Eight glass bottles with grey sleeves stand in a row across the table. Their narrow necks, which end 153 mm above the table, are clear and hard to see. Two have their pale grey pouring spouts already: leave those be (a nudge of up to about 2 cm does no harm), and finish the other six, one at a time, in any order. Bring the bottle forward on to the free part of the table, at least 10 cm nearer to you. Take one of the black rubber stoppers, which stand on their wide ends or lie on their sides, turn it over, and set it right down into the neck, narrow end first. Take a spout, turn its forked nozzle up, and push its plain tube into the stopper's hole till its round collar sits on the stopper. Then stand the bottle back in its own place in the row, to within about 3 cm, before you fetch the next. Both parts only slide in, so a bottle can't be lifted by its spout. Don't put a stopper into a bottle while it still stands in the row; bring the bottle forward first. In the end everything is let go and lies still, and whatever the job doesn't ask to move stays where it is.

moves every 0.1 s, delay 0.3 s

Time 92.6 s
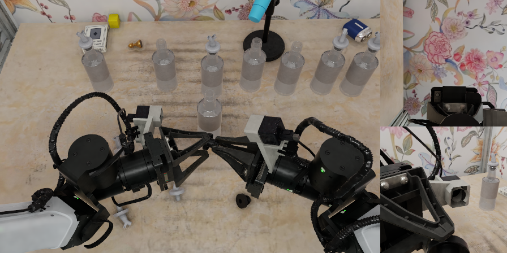C558 R504626320410501543543500590012 L502630321594502535502400501056

L501499500500500500471
L500500500500500500482
L500500500500500500482
L500500500500500500482
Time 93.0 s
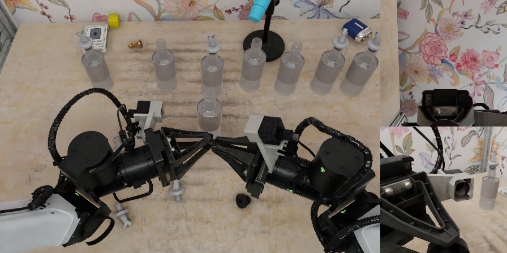C558 R504627320410501543543500590012 L502628322594500535500400499027

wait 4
R500500500500500501524
R500500500500500501524
R500500500500500501520
hold
R500503500
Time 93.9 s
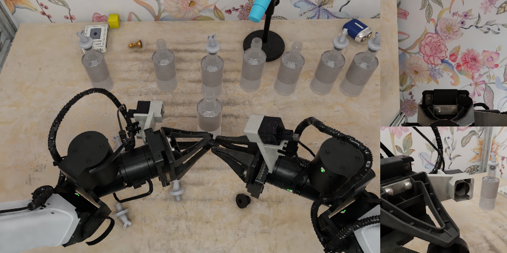C558 R504627320410501543543500590015 L502628322594500535500400499027

R500503500
R505503496499499500500 L495503502500501502490
R510502492500497500500 L489507504501502504490
R520501499504498502540 L487512509507501512490
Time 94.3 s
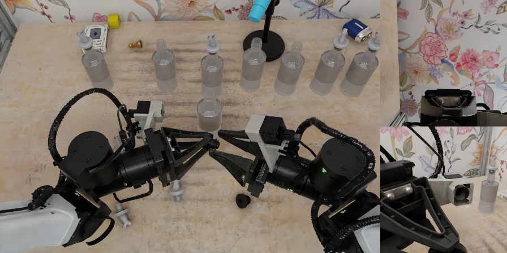C558 R504625320410499543543499590035 L502628322594500535500400499027

R529497508508499503540 L487515513512500519490
R526507531508502503521 L494513514521502528490
R518522549505503501500 L498509514528505533490
R510534559501503500500 L499505515532508537490
